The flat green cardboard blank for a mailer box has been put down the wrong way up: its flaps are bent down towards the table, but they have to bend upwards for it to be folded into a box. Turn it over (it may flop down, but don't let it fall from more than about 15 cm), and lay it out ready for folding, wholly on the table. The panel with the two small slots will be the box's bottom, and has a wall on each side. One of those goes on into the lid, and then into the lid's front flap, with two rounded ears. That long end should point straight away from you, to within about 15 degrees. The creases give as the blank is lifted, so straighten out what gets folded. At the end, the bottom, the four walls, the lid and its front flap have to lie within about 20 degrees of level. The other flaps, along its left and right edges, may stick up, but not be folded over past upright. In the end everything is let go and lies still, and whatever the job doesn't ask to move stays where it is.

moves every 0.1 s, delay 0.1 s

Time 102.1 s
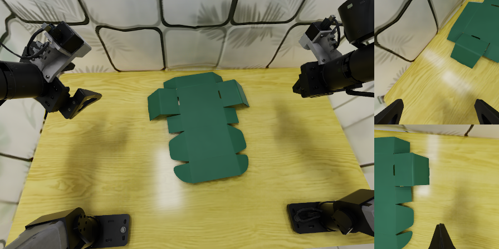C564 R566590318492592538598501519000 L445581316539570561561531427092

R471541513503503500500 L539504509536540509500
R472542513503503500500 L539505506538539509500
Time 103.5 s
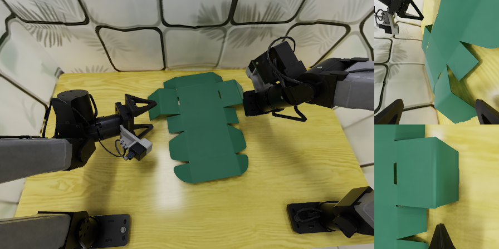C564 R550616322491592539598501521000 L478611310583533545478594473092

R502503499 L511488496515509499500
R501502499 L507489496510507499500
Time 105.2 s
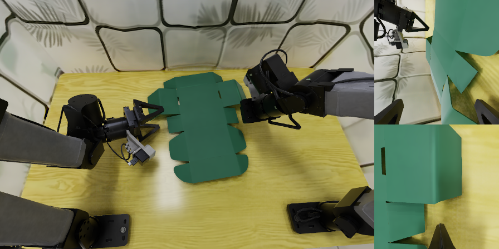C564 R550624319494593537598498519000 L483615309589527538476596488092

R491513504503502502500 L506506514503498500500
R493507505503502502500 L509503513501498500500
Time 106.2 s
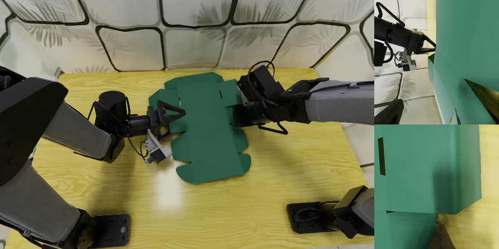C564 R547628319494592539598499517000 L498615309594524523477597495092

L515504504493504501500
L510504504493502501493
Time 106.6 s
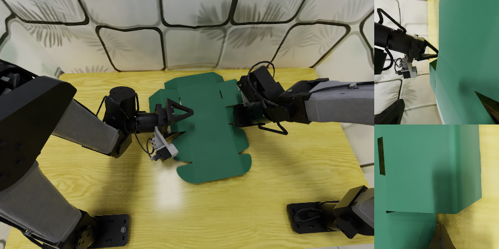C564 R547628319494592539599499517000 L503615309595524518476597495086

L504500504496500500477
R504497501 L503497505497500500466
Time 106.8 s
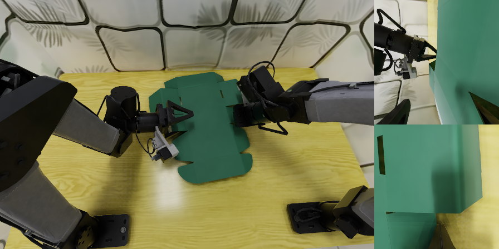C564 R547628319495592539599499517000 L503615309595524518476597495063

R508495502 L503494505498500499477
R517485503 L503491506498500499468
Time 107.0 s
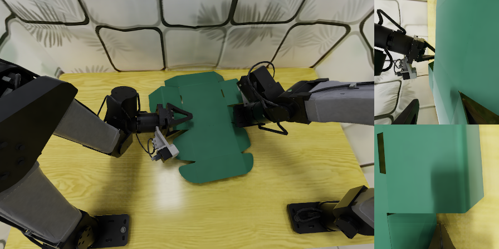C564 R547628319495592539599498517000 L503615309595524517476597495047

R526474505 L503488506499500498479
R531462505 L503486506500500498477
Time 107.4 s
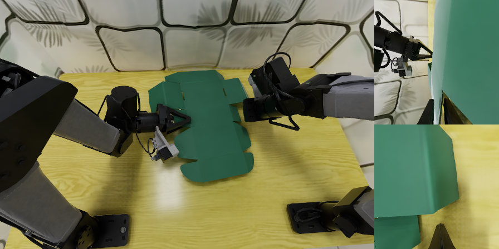C564 R557621323496591542599498513000 L503615308596524517477597494007

R525458498497494501540 L503481506501500497493
R524455500498494501540 L504480507502500497493
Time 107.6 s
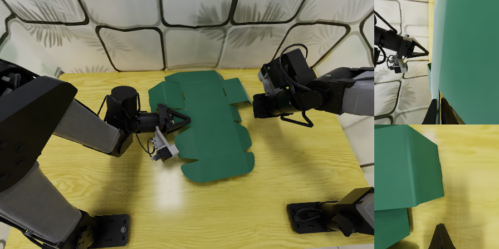C564 R561618323497591541599498513007 L503614308596524517477597493005

R524452501498494502540 L504480507502500497500
R516462499498494502540 L503482507502500497500
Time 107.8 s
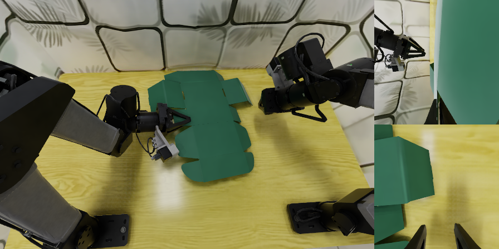C564 R566611324497591541599498513047 L504613308596523516478597494003

R517463497498494502540 L503483506500499497500
R519462496498494502525 L503483506499499497497
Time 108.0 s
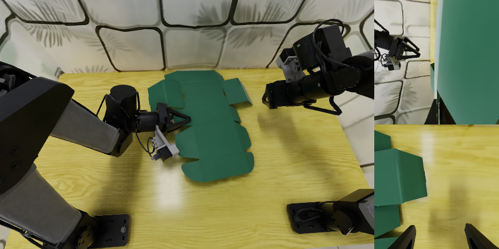C564 R569607325497592540599498514082 L504613308596523516478597493003

R524455498499495502509 L502483505498499497497
R517459499500495503500 L502484505
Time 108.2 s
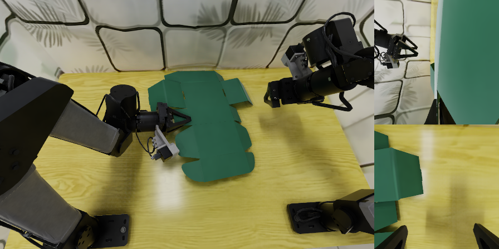C564 R573604325497592539599497513090 L504613308596523516479597492003

R516459498500494503500 L502482505497499497497
R518460495499494502500 L501480504495499497497
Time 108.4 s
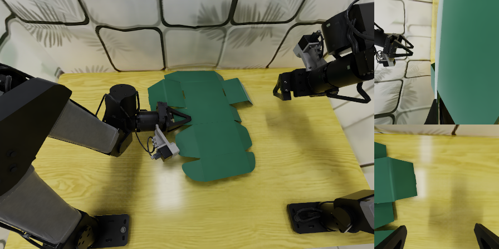C564 R576599327497592540599497513091 L504612308596522516479597491003

R523455497499495502500 L501478503494499497497
R516462496500495503500 L501482503495499497497
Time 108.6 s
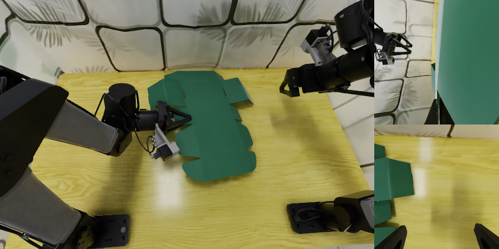C564 R580595327498592539599497513091 L504610308596521516480597490003

R518460495500494503500 L500476504492499497497
R523457494499494503500 L500470505490498496497
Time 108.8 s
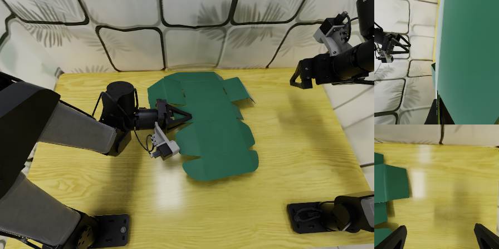C564 R585589328497592540599497513091 L504608308597520516482597487003

R526454496499495503500 L500458507494498495497
R523458497500494503500 L500452509499498494497
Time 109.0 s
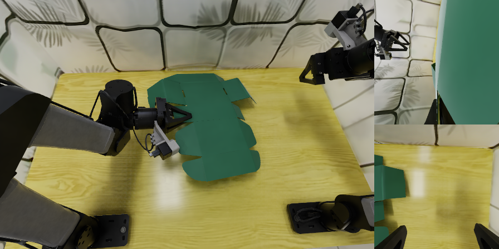C564 R589584329498591541599497512091 L504605308597519516483597484003

R509478492497493503500 L500465509500498496497
R500492490495493503500 L499479507499498497497
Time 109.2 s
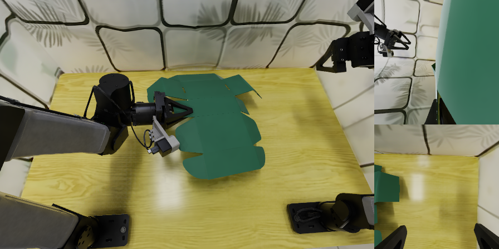C564 R595576330498590543599497512091 L504597308597516516486598487003

R494496491495494503500 L499489506497498499497
R494494494498495503500 L499491506497498499497
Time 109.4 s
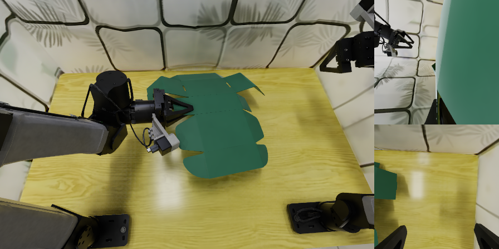C564 R595577329498591540599497513091 L504597308597515516487598486003

R495491496499496503500 L499491506
R495491497500496503500 L499491506
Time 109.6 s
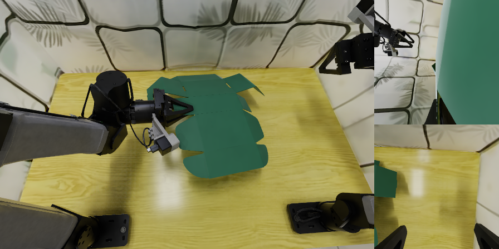C564 R594578329497592539599497515091 L504597308597516516487598484003

R496492498500497503500 L499490506
R497496498500498502500 L499491506
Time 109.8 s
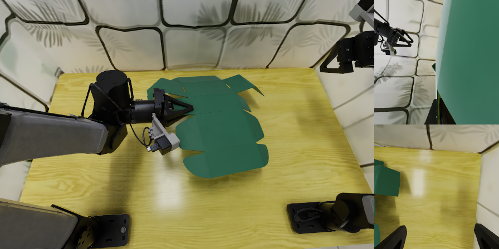C564 R594576329495592539599498516091 L505596309597516516487598483003

R499498498 L499495505
L499499503
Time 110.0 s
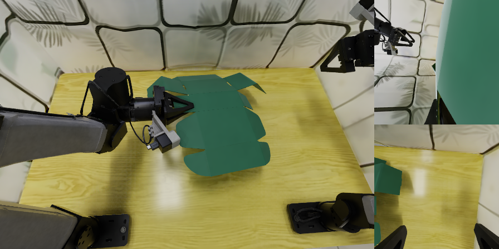C564 R593576328494592539598499517091 L505594309598515516488598484003

L498501502
L498501502
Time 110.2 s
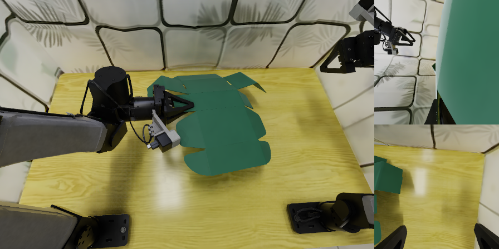C564 R593576328493592538598500518091 L505594309598515516488598484003

L499501502
hold
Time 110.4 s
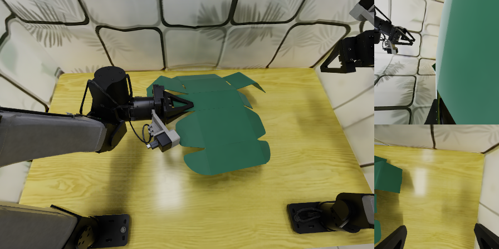C564 R593576328493592538598500518091 L504594310597515517488598483003

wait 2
L500492500493499500497
L500484499484498499497
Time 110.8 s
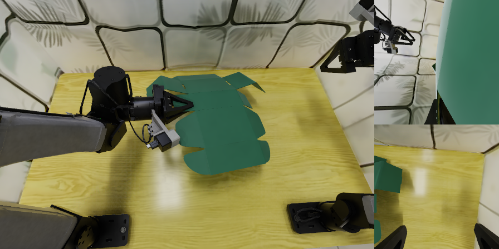C564 R593576328493592538598500518091 L504594310597515517488598482003

L500473499474497498497
L500469498466496496497
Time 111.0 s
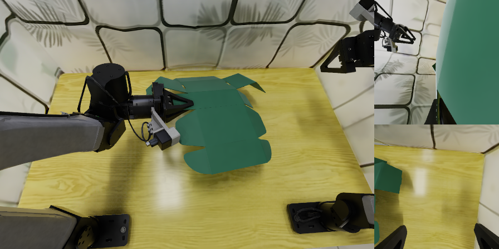C564 R593576328493592538598500518091 L504591310597515517489597476003

L500473497458495496497
L500479496453495495497
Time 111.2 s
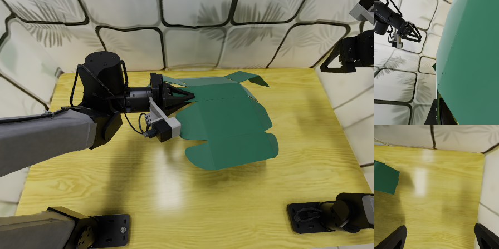C564 R593576328493592538598500518091 L505583310597515517493591460003

L500482496454495495497
L501482497457495495497
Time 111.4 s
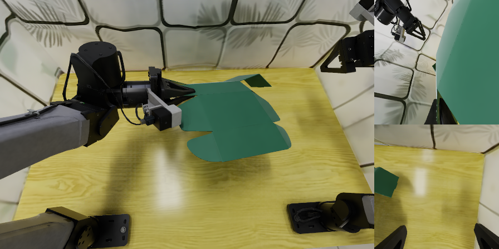C564 R593576328493592538598500518091 L505580310597515517496584446003

L501483497460496494497
L502483497461496494497
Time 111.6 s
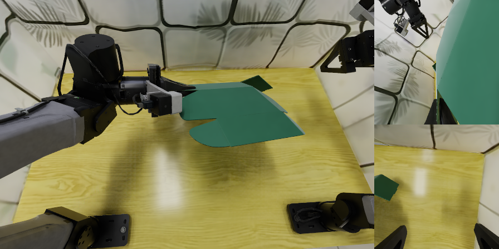C564 R593576328493592538598500518091 L505576311597516517502569428003

L502487497462496494497
L502489497463497494497
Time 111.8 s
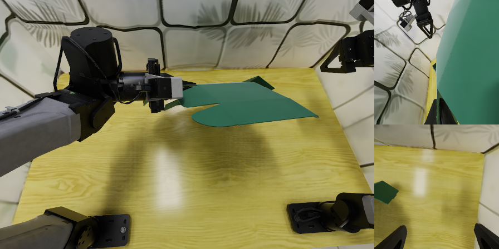C564 R593576328493592538598500518091 L505574311597516517506555416003

L502492497464497493497
L502494496464497493497
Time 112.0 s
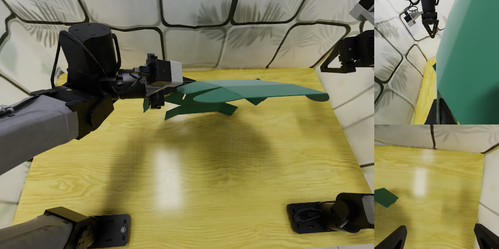C564 R593576328493592538598500518091 L505573311597516517510539408003

L503495496464497493497
L503496496465498493497
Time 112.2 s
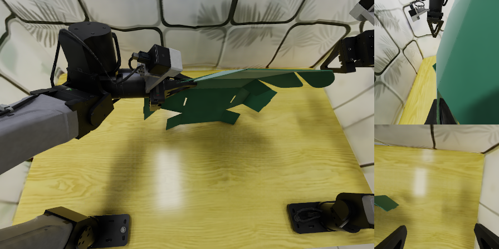C564 R593576328493592538598500518091 L505573311597516518514522403003

L503498497466498493497
L504501497466498492497
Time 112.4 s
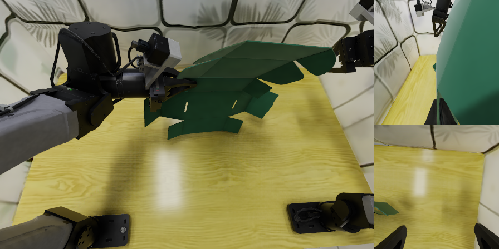C564 R593576328493592538598500518091 L505573311597516517517504402003

L504505497467498492497
L504509497467499492497
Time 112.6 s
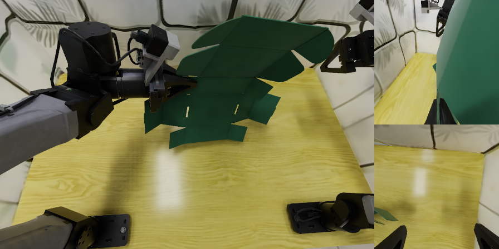C564 R593576328493592538598500518091 L505572311597515518520487403003

L504518497467499493497
L504526496465499493497
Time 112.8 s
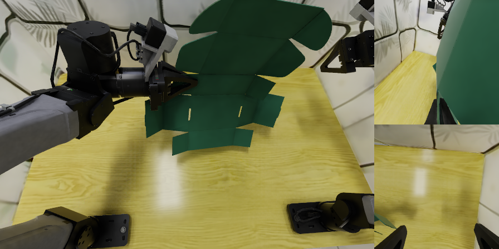C564 R593576328493592538598500518091 L505573311597514518521476405003

L504531496465499494497
L504531496466499494497
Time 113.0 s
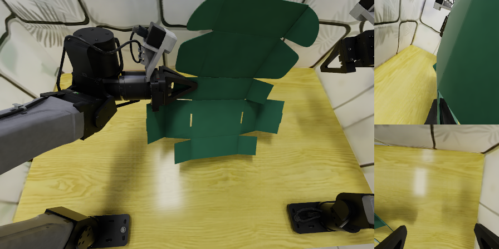C564 R593576328493592538598500518091 L505578311597515517522454414003

L504531495467498494497
L504532494467498495497
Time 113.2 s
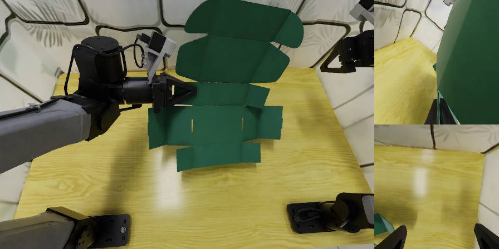C564 R593576328493592538598500518091 L505581312597516517523442422003

L504533494467498495497
L504534495467498495497
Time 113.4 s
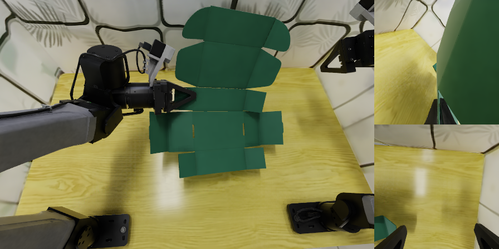C564 R593576328493592538598500518091 L505587312597517516524426437003

L504535495468498495497
L504535494468497495497
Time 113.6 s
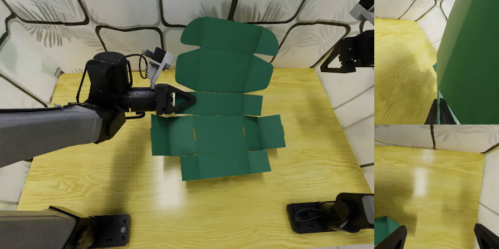C564 R593576328493592538598500518091 L505591312597518516524418449003

L504538493468497496497
L504541492468497497497
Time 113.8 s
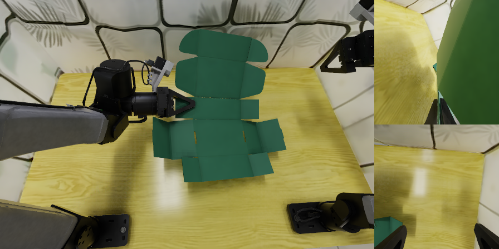C564 R593576328493592538598500518091 L505597312597519516523409465003

L503539492472497498497
L503535492476498499497
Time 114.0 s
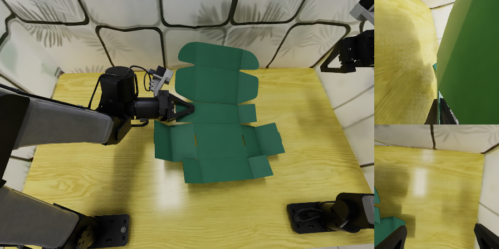C564 R593576328493592539598500518091 L505603312597521515523404482003

L503528492484499500497
L503524493489499501497
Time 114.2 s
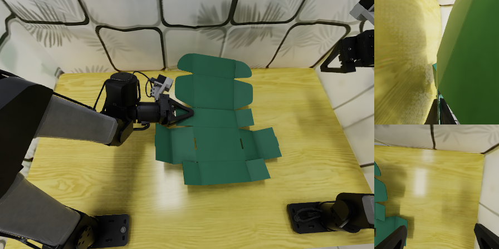C564 R593576328493592539598500518091 L505608311596523514523403496003

L503523493494500501497
L504523494496500502497
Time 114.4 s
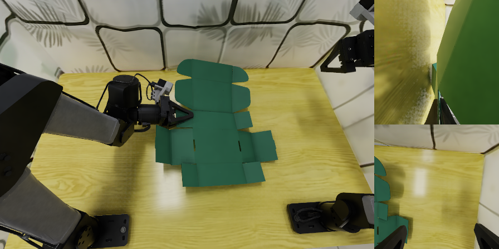C564 R593576328493592539598500518091 L505611311596524513524403503003

L504520494498501502514
L504516494500501501508
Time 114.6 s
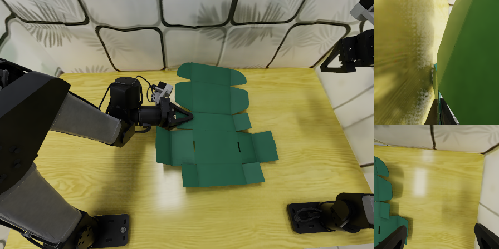C564 R593576328493592539598500518091 L505613311596525513524403505004

L504513494501501501527
L504513494501501501520
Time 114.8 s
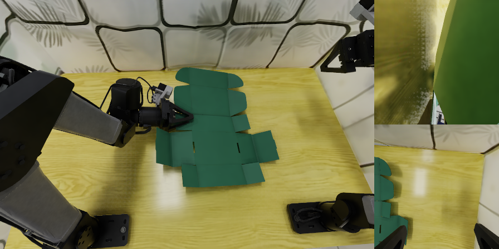C564 R593576328493592539598500518091 L505614311596525513525403507017

L504512494501502501533
L504512494502502500523
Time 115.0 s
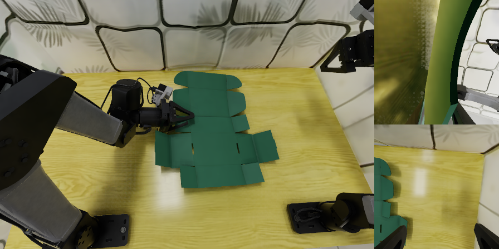C564 R593576328493592539598500518091 L505615311596526513525403507037

L504512494502502500534
L504510494502503500523
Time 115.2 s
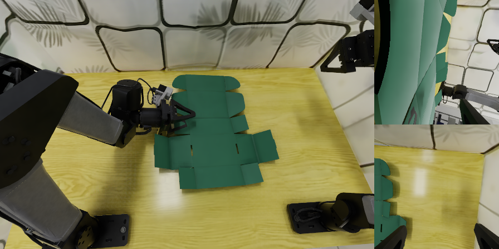C564 R593576328493592539598500518091 L505616311596526513525403508059

L502510489502505501513
L500511485501507501500
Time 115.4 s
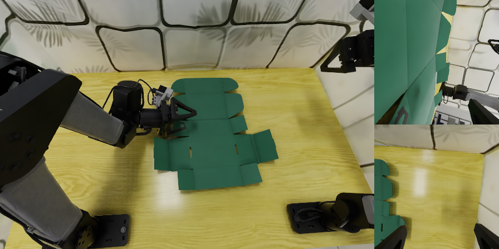C564 R593576328493592539598500518091 L505617310596526513525404508077

L488512482501508501500
L478512481499508500500
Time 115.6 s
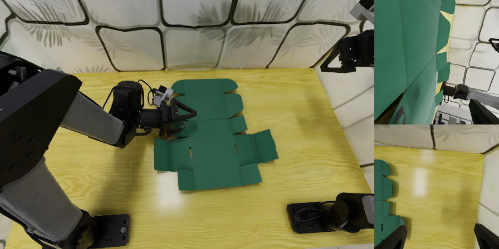C564 R593576328493592539598500518091 L505617309596527511526404506078

L464510484498503500500
L457506485497500500500
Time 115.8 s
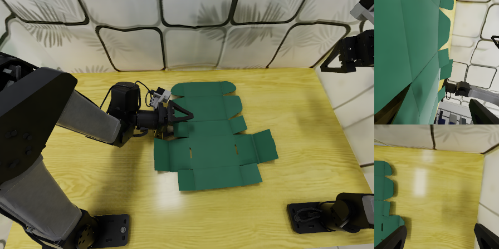C564 R593576328493592539598500518091 L501619309596527510526404507078

L456500482494497500500
L459497479491496499500
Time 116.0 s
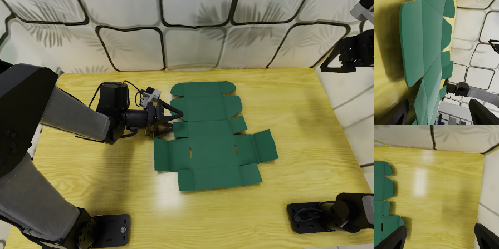C564 R593576328493592539598500518091 L491618311595528515527404510078

L466484478491495498514
L472474478492495498514
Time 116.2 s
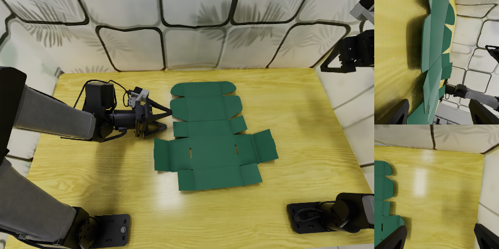C564 R593576328493592539598500518091 L485617311594529519526404513081

L481462482498496498507
L487457486503498498500
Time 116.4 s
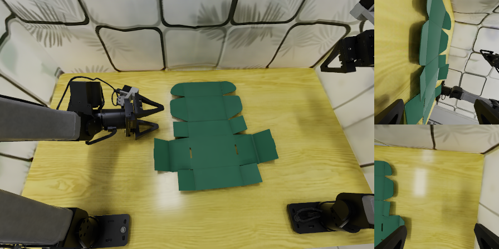C564 R593576328493592539598500518091 L480611310593529524526405515091

L494466488504500498500
L497475492504502498500
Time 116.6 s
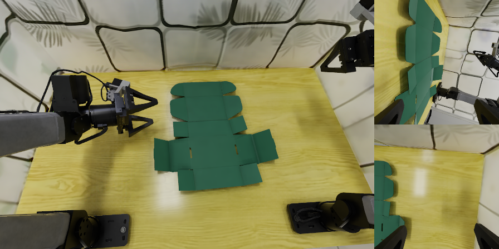C564 R593576328493592539598500518091 L477601309592528529526404511091

L500488494502503498500
L501494495501503498500
